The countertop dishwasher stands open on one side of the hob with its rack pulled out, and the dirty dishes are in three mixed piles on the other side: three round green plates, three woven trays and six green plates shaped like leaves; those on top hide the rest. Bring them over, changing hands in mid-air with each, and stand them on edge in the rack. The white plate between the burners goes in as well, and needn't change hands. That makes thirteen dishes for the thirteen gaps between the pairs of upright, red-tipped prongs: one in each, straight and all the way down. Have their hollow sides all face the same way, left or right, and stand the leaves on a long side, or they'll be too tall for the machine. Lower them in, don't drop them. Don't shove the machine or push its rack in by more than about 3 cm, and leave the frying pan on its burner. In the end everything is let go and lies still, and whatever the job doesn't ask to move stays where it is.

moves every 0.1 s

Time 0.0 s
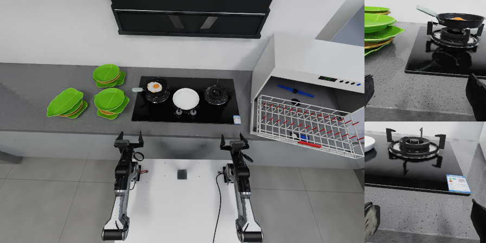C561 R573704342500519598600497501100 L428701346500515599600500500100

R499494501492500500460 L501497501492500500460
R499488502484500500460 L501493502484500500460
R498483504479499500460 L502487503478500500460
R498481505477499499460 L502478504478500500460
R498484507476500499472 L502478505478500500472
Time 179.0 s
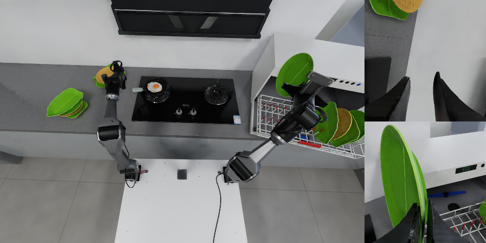C561 R624612354555526580582504443007 L409666430486550586486414548026

R549497490493509487494 L454525511498488503500
R553502492492509489494 L455526511497489503500
R554507493492508492494 L456528510497489502500
R555510494492507494494 L457529509497490502500
R554513494492506496494 L459531508496490502500
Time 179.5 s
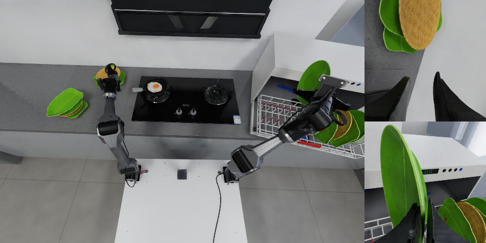C561 R641613347567527569574481435007 L394677432474555579478417551026

R553515495493506497494 L460532508496491502500
R552518495493505498494 L462533509496492502500
R551520495494504499494 L464534509496493503500
R549522495495504500494 L466534511496494503500
R547523495495503501494 L468535514497495503500
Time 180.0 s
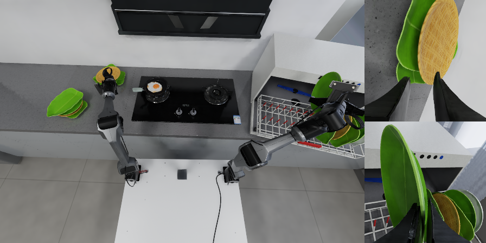C561 R658621343572534560569468435007 L382691434467561572471421554026

R546525495496503502494 L476523511498497503500
R545527495496502503494 L484511507500499503500
R532517498 L490501503501500503500
R528516499500501503494 L492497502501500504500
R525514500501501502494 L492498502501500504500
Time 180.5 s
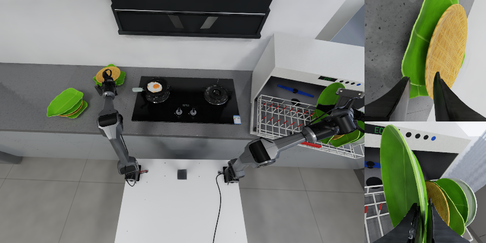C561 R671630340572541555569463437007 L379696436465562570470422555026

R524514499501501502494 L493498502501500504500
R519510500502501502494 L493498502500501504500
R517509501503500503494 L493498502500501503500
R515507501504500502494 L493498502500501504500
R515507501504500502494 L493500501500500503500
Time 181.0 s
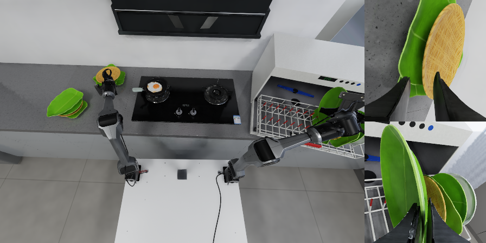C561 R677635338572544554569462439007 L379695436465562571470421554026

R513506502504501502494 L493501501500500503500
R512505502504501502494 L493501501500500503500
R511504501504501502494 L493501501500500503500
R511504501504501502494 L493501501500500503500
R511503501504501502494 L493501501500500504500
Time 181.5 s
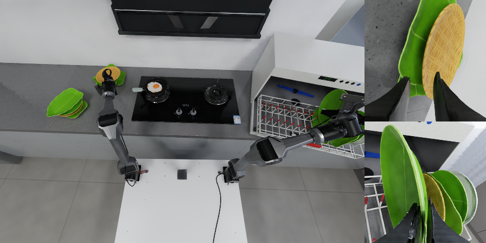C561 R681638338571546553570462439007 L379695436465562571470421554026

R509501501504501502494 L493501501499501504500
R506499501504501501494 L493501501499501504500
R504498501505500501494 L493501501499501504500
R503498502505500501494 L493501501500500503500
R502499502505500501494 L493501501500500503500
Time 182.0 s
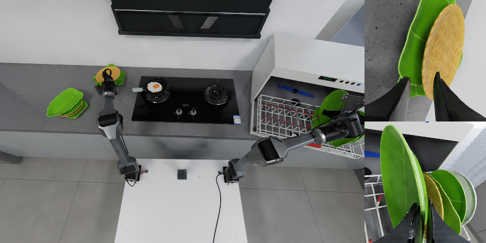C561 R682639338571546553570462439007 L379695436465562571470421554026

R502499503505501502494 L493501501500500503500
R502499502505501502494 L493501501500501503500
R502499502505501502494 L493501501500501503500
R502499502505501502494 L494501501499501503500
R502499502505501502494 L495502501
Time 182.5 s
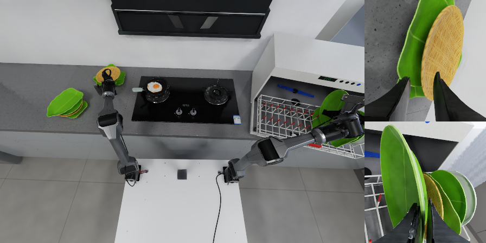C561 R682639338571545553570462439007 L378695436465561571471421554026

R502499502505501502494 L495502501
R502499502505501502494 L496501501
R502499502504501502494 L496501501
R502500502503500501494 L496501500
L496501500
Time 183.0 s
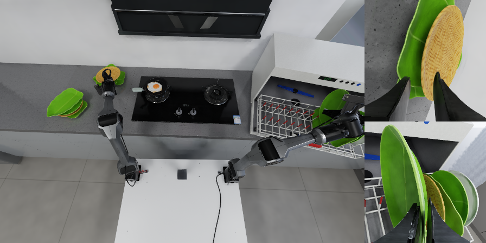C561 R682639338571545554570465438007 L378695436465561571471421554026

L496501500
L496502500
L496501500
L496501500
L496501500
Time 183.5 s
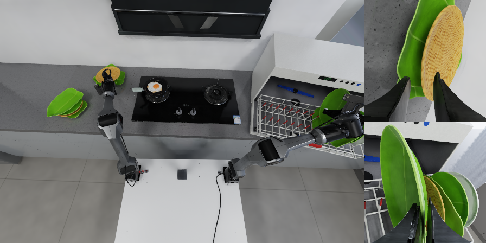C561 R682638339571544555570465437007 L378695436465561571471421554026

L496502500
R503507499 L493503504498500500500
R505513499500501500494 L490505509497500498500
R506518499 L489506510496500497500
R506519499 L490507510496500496500
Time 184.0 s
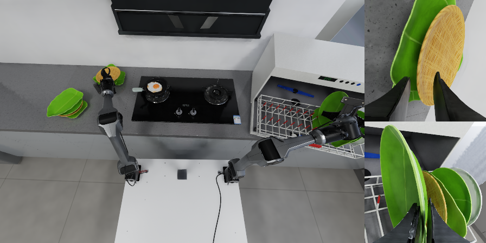C561 R685644338571545554570466437007 L376696439467564570469423555026

R501516500 L491509509497500497500
R497514501 L492509508
R494513502 L492510508
R493513503 L492509508
R494515504500500500494 L492508508
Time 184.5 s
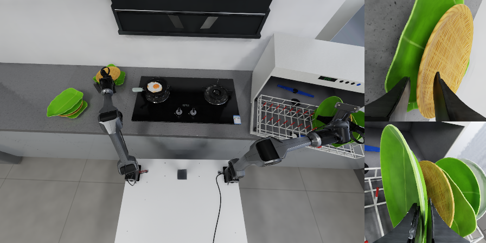C561 R685652338572545553569466436007 L374701443468566568467425557026

R496516504501499501494 L492507508
R498519504501499502494 L494503505
R498521505501498503494 L496500502
R499522505501498503494 L497497500
R500523505501498504494 L497496499
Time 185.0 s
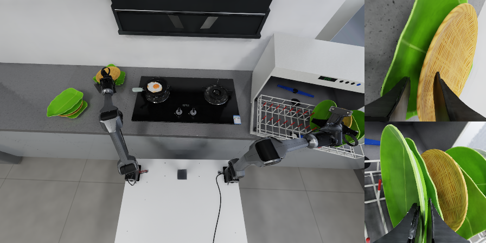C561 R686660338571546554570468436007 L373703445468566568466425557026

R502525505501498505494 L497496499
R503527504501498506494 L497497498
R501519503501498505494 L497497498500500501474
R498510502500498503494 L497497498500500501474
R496504502 L497497498500500501488
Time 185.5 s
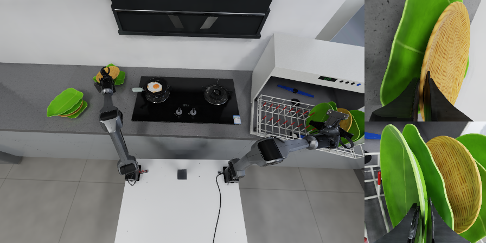C561 R688667339569548555571472436007 L373702446468565569467424556006

R496504502 L498501497499500501494
R496504502 L498501497498500500494
R496504502 L498501497498500500495
R496504502 L498500497
R496504502 L499500497
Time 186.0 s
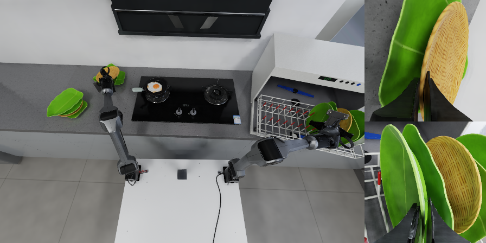C561 R688667339569548555571471436007 L373701446468565569468424556006

R496504502 L500493493500499501495
R496503502 L502486489
R497503502 L504476484502499501495
R497503503 L505470483503500502495
R497503503 L504476486503500502496
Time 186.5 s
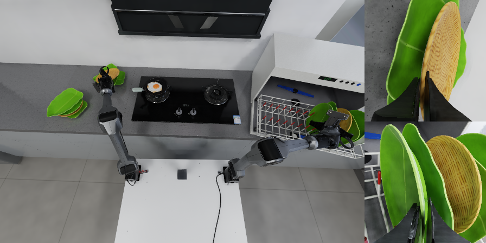C561 R687667339569548555571472436007 L374698442468566568467425557005

R497503503 L503470489504500503496
R497503503 L503468491505500503496
R497503503 L502468492506500503496
R497503503 L502471492505500503496
R497503503 L501477494505500503496
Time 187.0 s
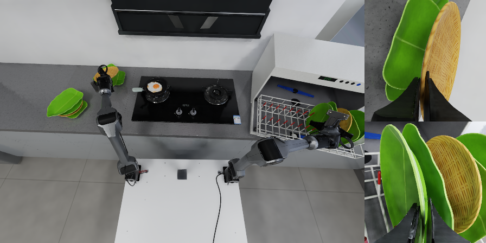C561 R687667339569548555571472436007 L375691438467564570468423555005

R497503503 L500482497504500503496
R497503503 L499485499504500502496
R497503502 L500489501503500502496
R497502502 L500492501
R498502501 L501494502502500501496
R498502501 L501496502501500500496
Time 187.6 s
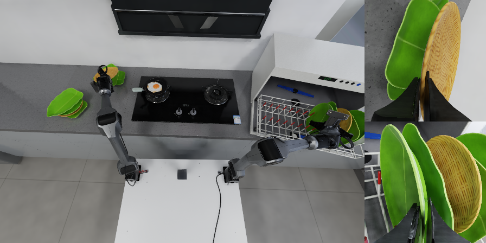C561 R687667339569548555571472436007 L375691437467564569468423556005

R498502501 L502498503
R498502502 L502497503
R498502502 L502495504
R498502501 L502495504
R498502501 L502495504
R498502501 L502495504
R498502501 L502495504
R498502501 L501495504
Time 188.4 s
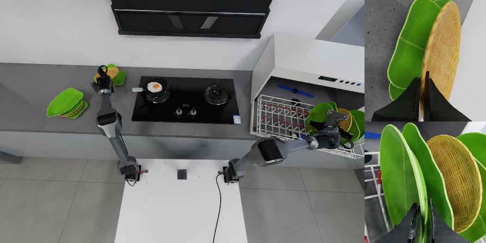C561 R687667339568548555571472436007 L375692437467565569467424556005

R498502501 L501495503
R498502501 L500496502
R498502501 L500496502
R498502501 L500496502
R498502501 L500496502
R499502501 L500496502
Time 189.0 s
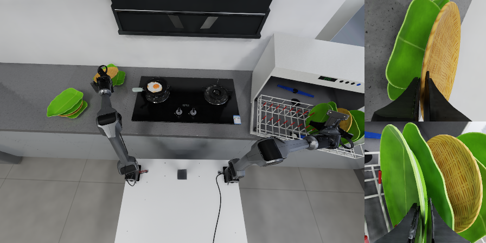C561 R687667339568548555571472436007 L375691437467564569467423555005

L500496502
L500497502
L500497501
L501498501
hold
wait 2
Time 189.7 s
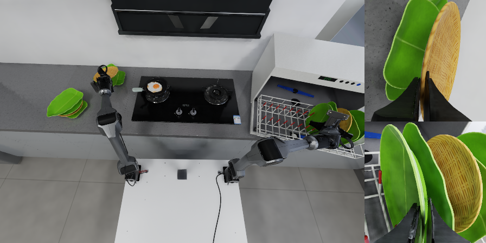C561 R687667339568548555571472436007 L375691438467563570467423555005

R499501501500500501524 L510488503502502501496
R499501501500500501524 L520477505503504502496
R501500499500501500517 L528468506505506503496
R507495495501503498500 L532460505506507504496
R502489489501503498500 L533458503507507504496
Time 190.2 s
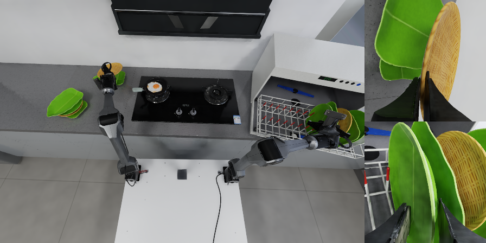C561 R685669340565551556574474438029 L384684440470560574472420553005

R496485484501503498500 L533459503506508505496
R488479479501503497500 L534462502505508505496
R484474474502504496500 L535463502505508505496
R478474485504503498511 L537465501505508504496
R474476498507501500511 L538467500505509504496
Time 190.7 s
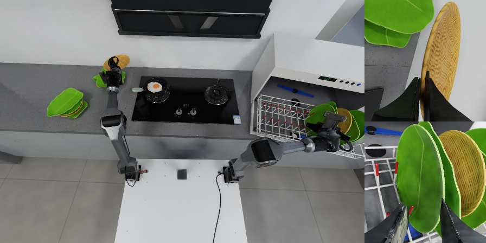C561 R677664335563552558575476439036 L399673442476554581481416550005

R473480513510500503506 L538469499504509504496
R474484523512500506500 L539470499504509504496
R476487529513500507500 L540472498504509504496
R477488531513500508500 L541474498504509504496
R478490531513499509500 L541476497504509504496
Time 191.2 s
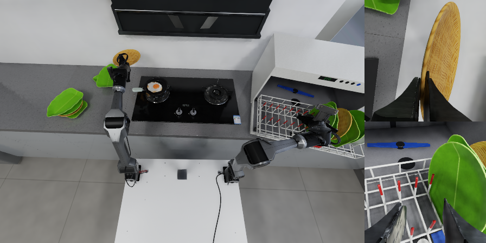C561 R664661346555551566580491440039 L416665443485550586490413549005

R478490531513499509500 L542478497504510504496
R478491531513499510500 L542480496503510504496
R477491531513500510500 L543481496503510504496
R477492530512500511500 L543483496502510504496
R477492530512500511500 L543484495502510504496
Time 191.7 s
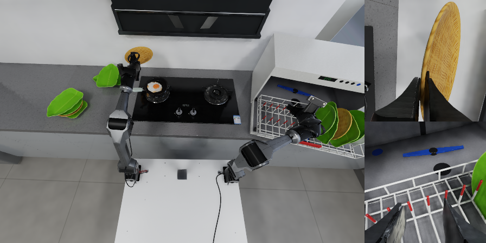C561 R652661361542550576583512445039 L435660442496547588500412547005

R478492529512500512500 L542487494502510504496
R477491529512500512500 L542489493502510503496
R477491528511501512500 L543490493502510503496
R476491527511501512500 L542492492501510503496
R476492526510501513500 L543494491501510504496
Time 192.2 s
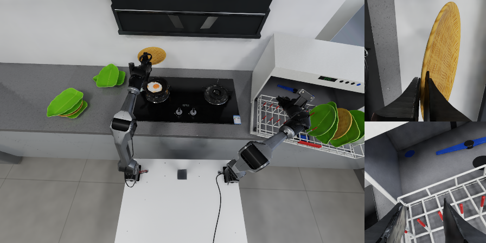C561 R637661373528549582581534452039 L454659439507547588508412547005

R476492526510501513500 L542494491501510504496
R475492525509501513500 L542495490501510504496
R474492525509501513500 L541497490501510504496
R473493523508500514500 L541499489500510504496
R473493523508500514500 L541501489500510503496
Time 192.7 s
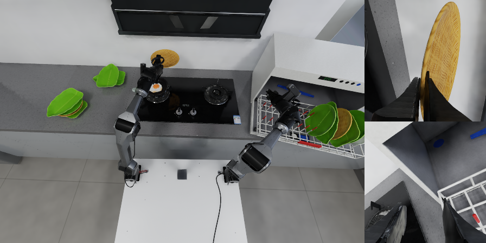C561 R622662384513548587574553459039 L472660434518548586518413545005

R472493522507500514500 L541503489500509504496
R471493521507501515500 L541505489499509504496
R471494520506501515500 L541508488499509504496
R471494519506501515500 L540510488498509504496
R470494518505501515500 L539511487499510504496
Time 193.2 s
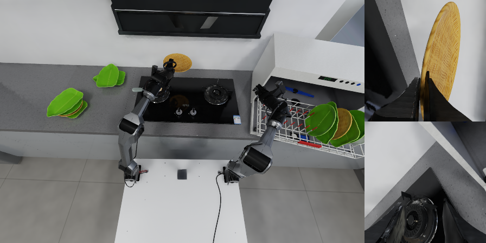C561 R605663392498547588563569465039 L489662428527550582526414544005

R469494518504501515500 L538512486498510505496
R469494516504501516500 L538513485498510505496
R469494516503501516500 L539515484498510505496
R468495515502501516500 L539515483498510505496
R468496514502500516500 L538514482498509505496
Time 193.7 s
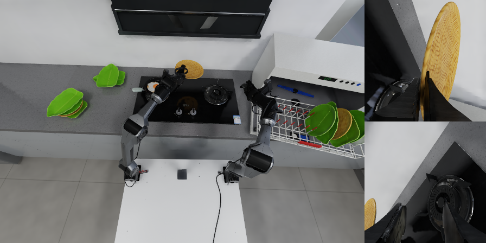C561 R587664397483545588547582467039 L506667421536553576536416541005

R468498513501500516500 L537515481498509505496
R468499513500501516500 L536515480499509505496
R467500513499501515500 L523509487500506504496
R467500512498501515500 L511505494500504503496
R467500511498501515500 L502504499
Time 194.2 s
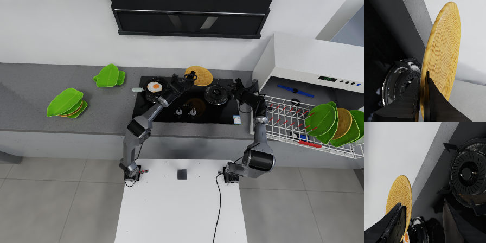C561 R569665399469544584531589465039 L517671413541556572543418539005

R467500510498501515500 L498503502
R466501510497501515500 L498503502
R466501509497501515500 L498503502
R481500509498502510500 L498503502
R484500509499503509500 L498503502
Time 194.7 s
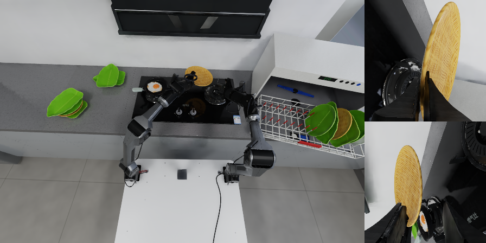C561 R552667400457543579515590460039 L517671413541556572543418538005

R485500509499503508500 L498503502
R484499509499503508500 L498502502
R491498509500503505500 L498501502
R494499510501503503500 L497501502
R495499512501503503500 L497500501
